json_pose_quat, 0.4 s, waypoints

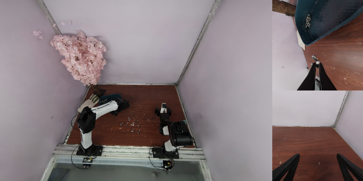R 363 -318 111, 97 -13 -22, -12 -99 7, 93. L 312 183 117, 28 62 -73, -24 -69 -68, 9. Camera -101 -86 930, 63 3 -77, 3 -100 -1
{"right": {"position": [0.363, -0.318, 0.111], "rotation": [0.066, 0.782, -0.024, 0.619], "gripper": 0.093}, "left": {"position": [0.312, 0.183, 0.117], "rotation": [0.356, -0.915, 0.167, -0.088], "gripper": 0.009}}

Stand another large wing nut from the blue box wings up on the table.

{"right": {"rotation": [0.066, 0.782, -0.024, 0.620]}, "left": {"position": [0.214, 0.145, 0.068], "rotation": [0.440, -0.825, 0.311, -0.171], "gripper": 0.000}}
